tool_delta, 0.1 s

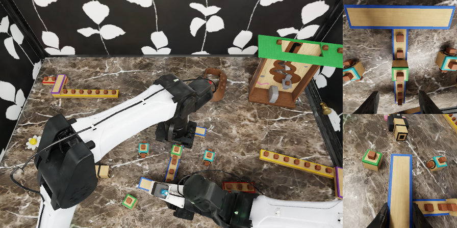R -17 651 148, -70 62 35, 29 -21 94, 31. L 10 612 280, 1 100 0, 97 -1 -25, 56. Camera 712, -1 85 53, 100 1 0

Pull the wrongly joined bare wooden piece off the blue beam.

R496496500502500499469 L500500500500500500501
